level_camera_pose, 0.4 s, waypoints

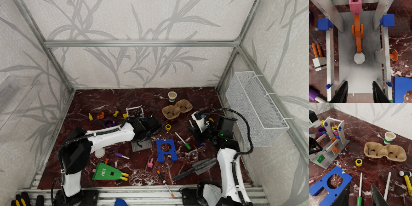R 188 692 406, -55 50 67, 77 0 64, 35. L -83 802 417, -11 88 45, 98 2 21, 39. Camera 892, 0 78 63, 100 0 0
R547673352445550567577500564035 L479700354489588545598502521039

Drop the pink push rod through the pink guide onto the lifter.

L490704314514585551597499474048
